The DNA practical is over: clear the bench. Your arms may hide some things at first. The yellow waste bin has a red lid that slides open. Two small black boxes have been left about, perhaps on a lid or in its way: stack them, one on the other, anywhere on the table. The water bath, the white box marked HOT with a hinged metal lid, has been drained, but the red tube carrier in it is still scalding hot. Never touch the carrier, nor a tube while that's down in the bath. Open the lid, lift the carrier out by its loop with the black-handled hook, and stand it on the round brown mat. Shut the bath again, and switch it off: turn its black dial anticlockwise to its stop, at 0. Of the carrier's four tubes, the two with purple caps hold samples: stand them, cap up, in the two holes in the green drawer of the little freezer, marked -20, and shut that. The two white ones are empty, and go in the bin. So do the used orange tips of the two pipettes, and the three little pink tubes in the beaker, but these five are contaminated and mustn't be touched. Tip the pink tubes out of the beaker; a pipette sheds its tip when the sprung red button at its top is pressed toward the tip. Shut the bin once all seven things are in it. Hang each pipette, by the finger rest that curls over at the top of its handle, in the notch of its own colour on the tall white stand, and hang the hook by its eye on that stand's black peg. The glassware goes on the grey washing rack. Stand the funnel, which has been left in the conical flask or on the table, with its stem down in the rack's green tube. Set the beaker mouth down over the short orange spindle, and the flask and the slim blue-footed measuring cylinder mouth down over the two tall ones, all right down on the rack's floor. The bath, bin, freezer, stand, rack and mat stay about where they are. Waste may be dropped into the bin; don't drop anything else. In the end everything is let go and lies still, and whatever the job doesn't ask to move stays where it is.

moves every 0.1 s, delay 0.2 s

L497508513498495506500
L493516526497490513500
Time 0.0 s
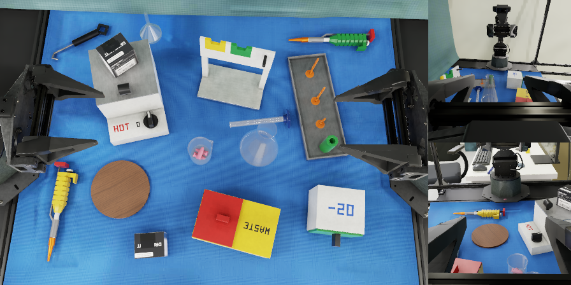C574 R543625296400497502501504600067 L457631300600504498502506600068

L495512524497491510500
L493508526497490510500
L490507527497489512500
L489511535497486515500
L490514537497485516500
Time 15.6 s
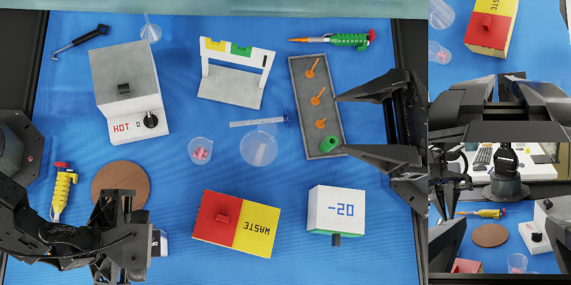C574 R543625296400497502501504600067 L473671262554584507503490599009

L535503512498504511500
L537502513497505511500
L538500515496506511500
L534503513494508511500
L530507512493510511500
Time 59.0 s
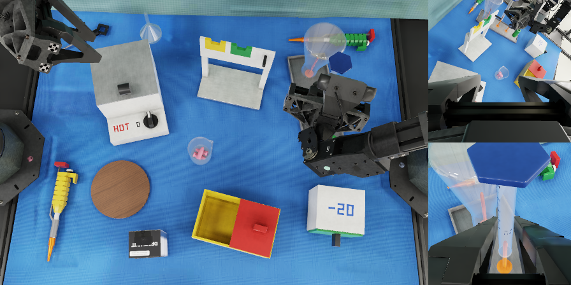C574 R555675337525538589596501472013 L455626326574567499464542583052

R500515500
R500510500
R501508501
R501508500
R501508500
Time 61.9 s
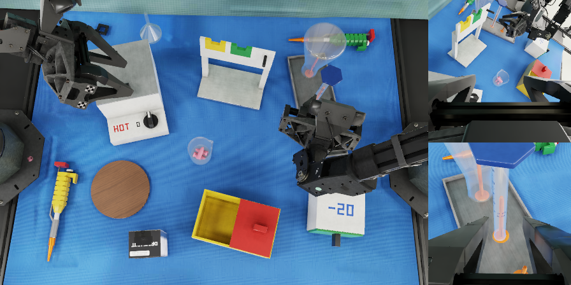C574 R554684330525537590596500474028 L465641320579561499471538588066

R496498499 L517534483504502499500
R496498499 L516535484505500499500
R496498499 L514530484505501499500
R498499500 L513531485506500500500
L514533486507498500500
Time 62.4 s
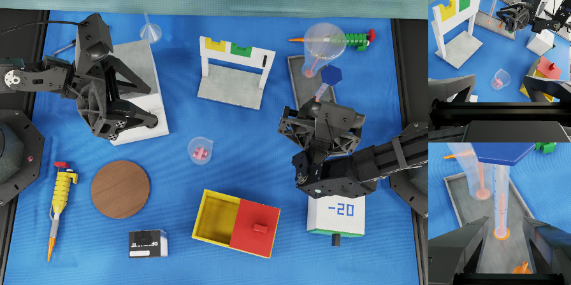C574 R554683329525537590596500473028 L473656314581559501474534590066

L510527488506498500500
L508528487508498501500
L509532487509497501500
L507526487509498501500
L506527485509498502500
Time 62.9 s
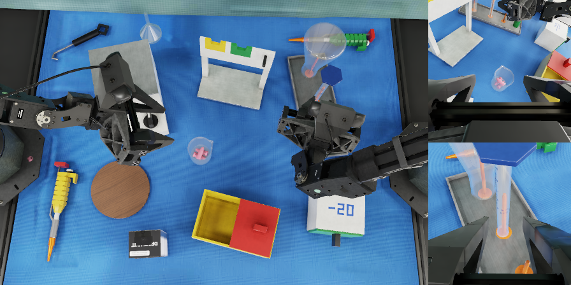C574 R554683329525537589596501473028 L478669309580559511469525592066

L506527487509497503500
L505527487509497503500
L506517489507498501500
L509511494506497500500
L510509496506497499500
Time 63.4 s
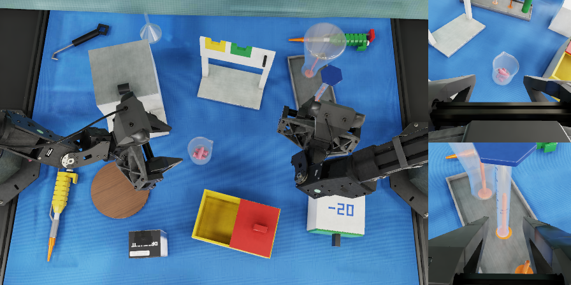C574 R554683329525537589596501473028 L480682304576561522464512592066

L510507498506497499500
L509505497505498499500
L508502497504499499500
L507502496503499499500
L507502496503499499500
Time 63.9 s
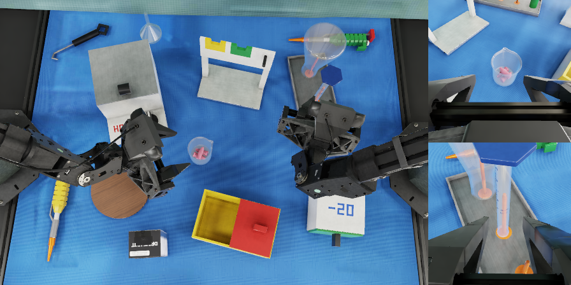C574 R554683329525537589596501473028 L483687304574560532458504591066

L507502496504499499500
L507500496504500499500
L505498496
L504496496
L503495497
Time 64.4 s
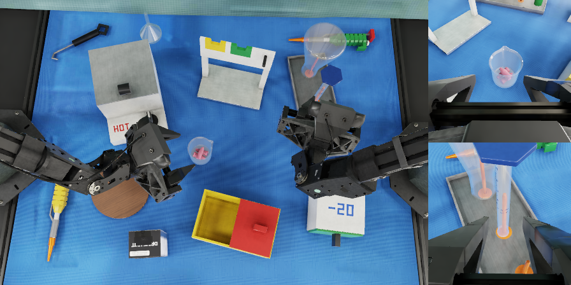C574 R553683329525538589596501473028 L485690303572559537455500589066

L503494497
L502495497
L502495497
L502495497
L502496497
L501496499
L501496499
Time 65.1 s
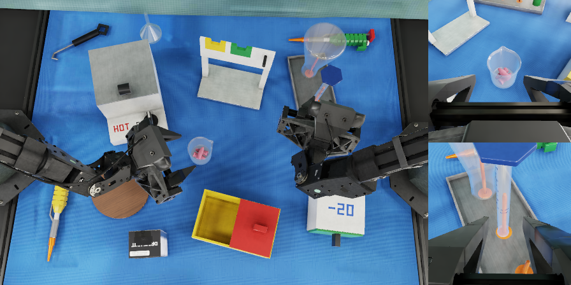C574 R553683329525538589596501473028 L485690303572558537456499590066

L501498500
hold
hold
hold
L505503503
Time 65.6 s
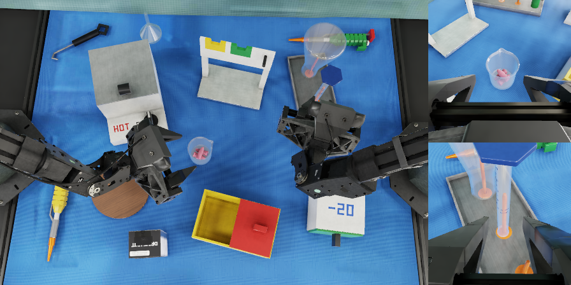C574 R553683329525538589596501473028 L486689303573558536456499590066

L510507505
L512511507
L510514509
L508512509
L504510507
L503509506
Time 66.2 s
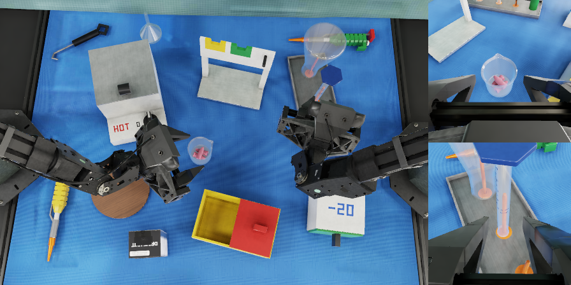C574 R553683329525538589596501473028 L490691303574557535457500590066

L504509506
L504510507
L505510508
L504509507
L502507505
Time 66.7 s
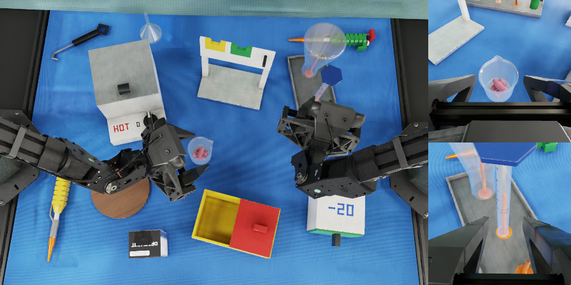C574 R553683329525538589596501473028 L492693304574557535457500590066

L500505504
L499504503
L498505504
L498505504
L498504504
L499503502
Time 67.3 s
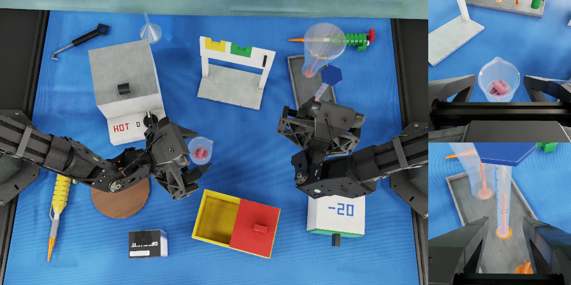C574 R553683329525538589596501473028 L493694305574557536457500590066

L499502501
hold
hold
hold
L500500500500500499460
L499500500499500499460
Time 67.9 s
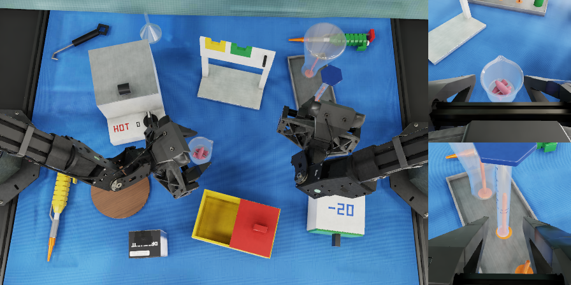C574 R553683329525538589596501473028 L493695306573558536456499590066

L499500500500500500460
L499500500500500500460
L499500500500500500460
L499500500500500500460
R494494487503496498500 L499493500
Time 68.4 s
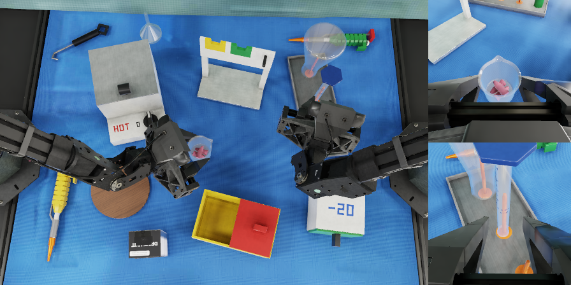C574 R553683329525538589596501473028 L493695306574557536456501590048

R487489474506492496500 L499487500
R483486467507490495500 L500482500
R483486464508489494538 L501475498498501497490
R485486465509489493538 L501471497496501494490
R485487465508489494525 L501469497495501493490
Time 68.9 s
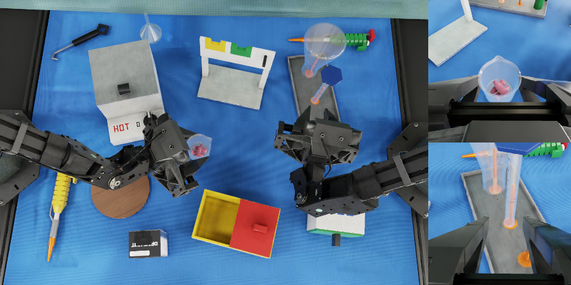C574 R549679321518531593598498482035 L493692306573558536456500590048

R486486464508490495507 L504471490493502491490
R485485463509490495500 L506474482491503489490
R485485464509489495500 L507475478491504489490
R485485463510489496500 L507476473491505489490
R485485463510489497500 L508476469491506488490
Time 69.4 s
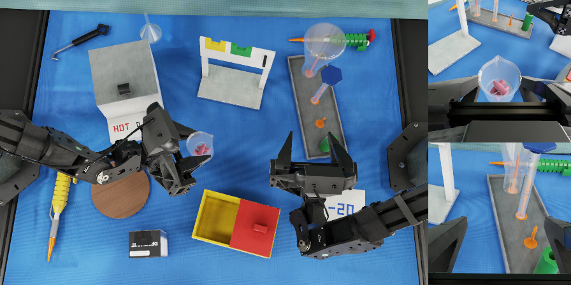C574 R543673306505519598599490497066 L494681303580552530458514590048

R485486463510489498500 L508477470491506488490
R484487463510489498500 L507476470491505488490
R483488462510489497500 L507475470491505487490
R484490464510490497500 L507476472492505487490
R482492464511490497500 L508476471492506487490
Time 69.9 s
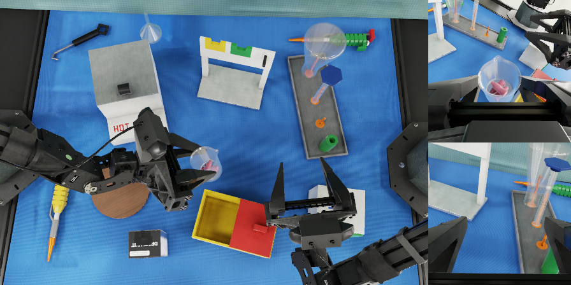C574 R536667290489505599598484511066 L497672292589542518466535588048

R480495463512490497500 L509475471491506487490
R481496467511491498500 L508476473492506488490
R479497467511491498500 L509476473492506487490
R476498467511491497500 L510476473491506486490
R477499468510491498500 L511478474492506487490
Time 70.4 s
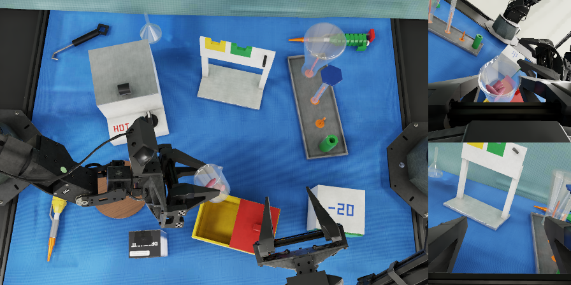C574 R528665275475490596594474522066 L499665283596528508478552583048

R477499468510491499500 L510481474493506488490
R478498470510492500500 L510483477493506489490
R480497474509493500500 L508485479494506491490
R483497478507494500500 L507486482495505492490
R488497484504495501500 L505489485497504494490
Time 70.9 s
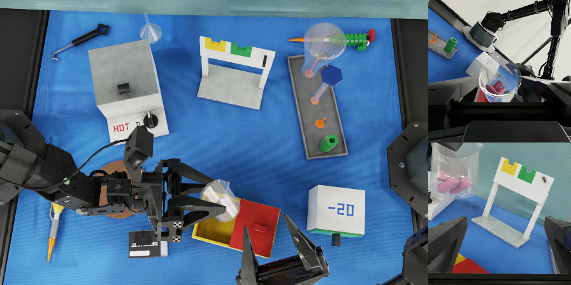C574 R518666263463477590590465528066 L503658275599513499493565576048

R489496490504496501500 L504492489498503496490
R489495494505496500500 L503494492499502498490
R489494496505497500500 L503495494
R489494498505497501500 L503495494
R489495500504497501500 L503495494
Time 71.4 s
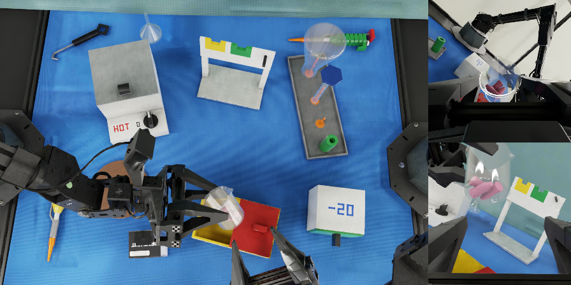C574 R513665258457470585587461530066 L503656272600508495498568573048

R489495501504498501500 L501497494
R489495501504498500500 L500500497
R491496500503498501500 L500499498
R494497501
R496498501
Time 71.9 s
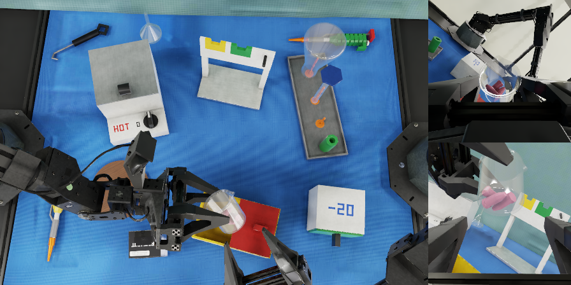C574 R510664257454464581586458530066 L504655270600506494500568573048

R497498501
R497498502
R497498502
R498498501
hold
hold
